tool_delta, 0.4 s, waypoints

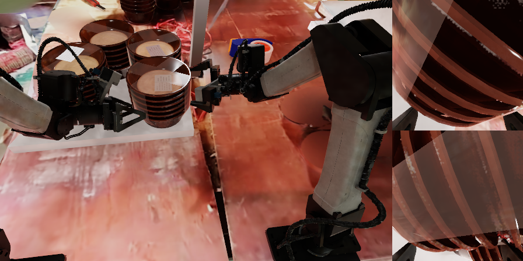R 8 433 506, -96 24 13, -16 -87 46, 91. L -129 459 423, 92 23 31, 39 -54 -75, 93. Camera 554, 5 78 62, 100 -7 0

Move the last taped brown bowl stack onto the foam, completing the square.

R515481514505508505499 L506508504501503507499
